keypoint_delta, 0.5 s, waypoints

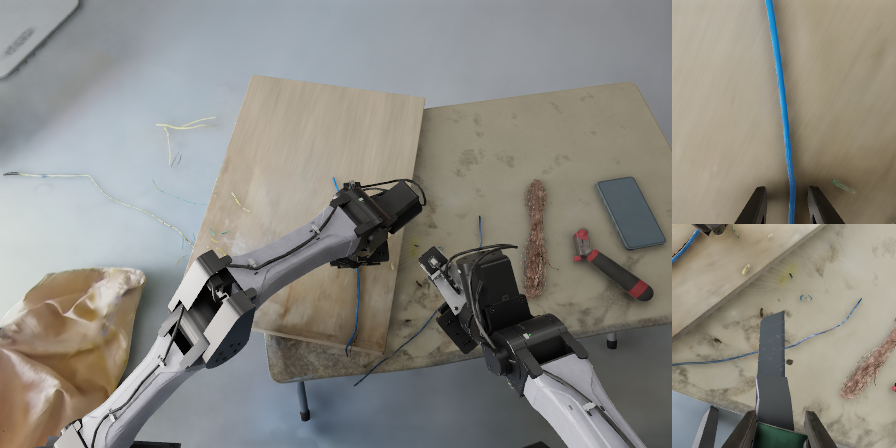R 196 777 254, -2 86 52, 76 -32 57, 31. L 32 889 384, -5 97 24, 99 2 10, 28. Camera 904, 0 89 45, 100 0 0

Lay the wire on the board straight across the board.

R500500500523490518476510482 L501505501474499497529501502
